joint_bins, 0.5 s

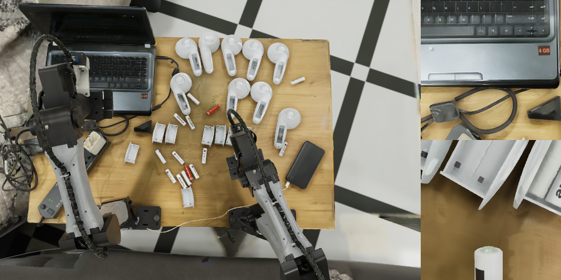R joints 22 52 31 -50 1 5, 172 -133 59, 29 11 -95, 30 -96 -2, 10. L joints 13 77 99 -84 5 12, 277 248 306, 48 2 -88, -1 -100 -2, 93. Camera -17 -50 1263, 20 1 -98, 2 -100 0

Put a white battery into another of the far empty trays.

128 229 207 99 120 213 12 128 128 128 128 128 128 255
